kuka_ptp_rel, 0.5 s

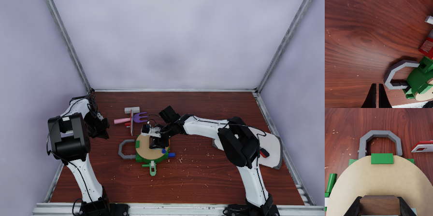R joints 44 123 87 -23 -32 -39, 303 121 74, -5 69 -72, 100 6 -1, 46. L joints 15 111 84 -69 15 -5, 335 352 77, -4 -26 -97, 36 -90 22, 6. Camera -155 47 862, 66 2 -75, 1 -100 -2

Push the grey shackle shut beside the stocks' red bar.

R: PTP_REL {A1 0.08, A2 1.04, A3 1.78, A4 -0.91, A5 -0.10, A6 -0.10}
R: GRIP(0.0)
L: GRIP(4.2)
